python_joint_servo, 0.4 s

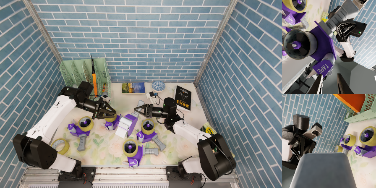R joints 23 78 39 32 -57 60, 277 -35 254, 17 98 -6, 38 -12 -92, 32. L joints -14 86 85 -81 69 -30, 217 85 308, -19 -92 -35, 30 -39 87, 26. Camera -124 -48 880, 64 -1 -77, -1 -100 1
right.servo_j([0.396, 1.365, 0.683, 0.563, -1.001, 1.056])
right.gripper.move(0.032)
left.servo_j([-0.253, 1.499, 1.479, -1.416, 1.212, -0.525])
left.gripper.move(0.026)

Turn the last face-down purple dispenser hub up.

right.servo_j([0.461, 1.530, 0.715, 1.050, -1.102, 0.956])
right.gripper.move(0.000)
left.servo_j([-0.259, 1.498, 1.484, -1.424, 1.220, -0.520])
